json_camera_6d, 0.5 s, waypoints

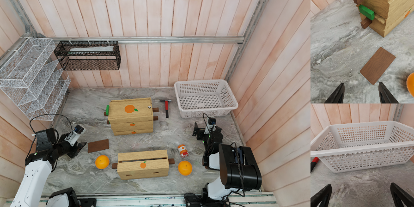R 273 118 917, 4 -60 80, 100 6 -1, 94. L -372 186 825, 27 -8 96, 80 57 -18, 50. Camera 882, 0 -63 -77
{"right": {"position": [0.273, 0.118, 0.917], "rotation": [0.046, -0.799, -0.600, 0.998, 0.063, -0.007], "gripper": 0.094}, "left": {"position": [-0.372, 0.186, 0.825], "rotation": [0.536, -0.816, -0.217, 0.800, 0.573, -0.178], "gripper": 0.050}}

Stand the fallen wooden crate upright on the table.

{"right": {"position": [0.273, 0.118, 0.917], "rotation": [0.046, -0.799, -0.600, 0.998, 0.063, -0.007], "gripper": 0.094}, "left": {"position": [-0.253, 0.256, 0.773], "rotation": [0.860, -0.468, -0.203, 0.308, 0.793, -0.526], "gripper": 0.050}}
